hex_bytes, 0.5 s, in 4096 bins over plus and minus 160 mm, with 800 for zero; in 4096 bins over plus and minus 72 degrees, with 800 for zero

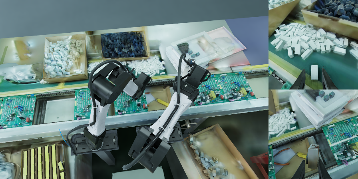R 239 704 441, 16 72 68, 97 0 -22, 21. L -74 839 550, -52 41 75, 83 3 56, 27. Camera 1106, 0 87 49, 100 -1 0

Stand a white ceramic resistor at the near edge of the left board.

800800800800800800E1B8048018037F78027F5B0F
